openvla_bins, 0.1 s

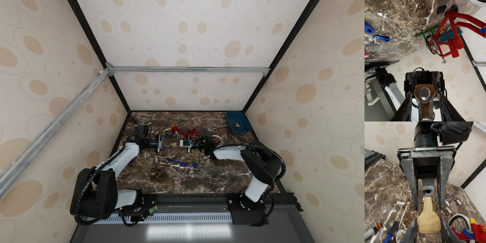R -35 142 689, -99 3 16, 1 -97 25, 31. L -74 140 687, 89 12 45, 1 -97 24, 36. Camera 793, 1 -65 -76

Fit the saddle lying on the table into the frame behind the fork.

128 128 128 128 128 128 0 125 128 126 128 128 128 101
